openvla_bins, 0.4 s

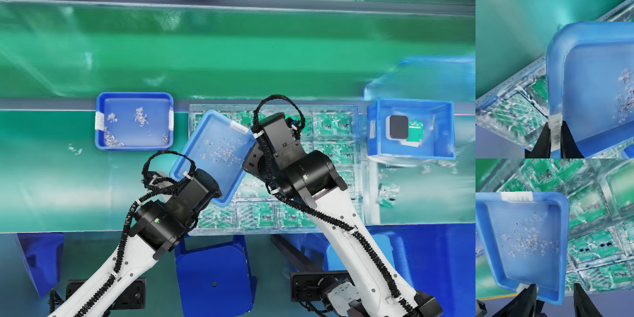R 41 12 647, -31 -4 95, 81 51 29, 37. L -105 87 695, 10 -13 99, 48 -86 -17, 10. Camera 816, 7 -10 -99

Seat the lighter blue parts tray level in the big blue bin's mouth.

128 128 128 128 128 128 97 129 128 129 128 128 128 0
